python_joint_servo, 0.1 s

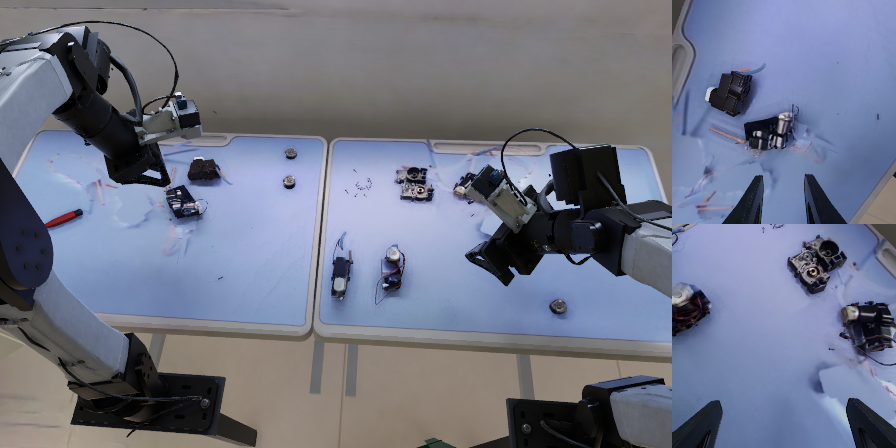R joints 13 74 36 -23 -22 -35, 264 -182 73, 35 46 -81, 81 -59 1, 91. L joints 11 99 79 -69 14 72, 319 332 125, 8 -23 -97, -88 -48 5, 31. Camera -79 1 727, 47 7 -88, 8 -100 -4
right.servo_j([0.235, 1.286, 0.625, -0.405, -0.377, -0.607])
right.gripper.move(0.091)
left.servo_j([0.195, 1.721, 1.384, -1.205, 0.249, 1.259])
left.gripper.move(0.031)

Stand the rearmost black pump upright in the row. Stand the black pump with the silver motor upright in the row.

right.servo_j([0.124, 1.369, 0.786, -0.572, -0.402, -0.819])
right.gripper.move(0.092)
left.servo_j([0.171, 1.780, 1.397, -1.205, 0.167, 1.198])
left.gripper.move(0.040)
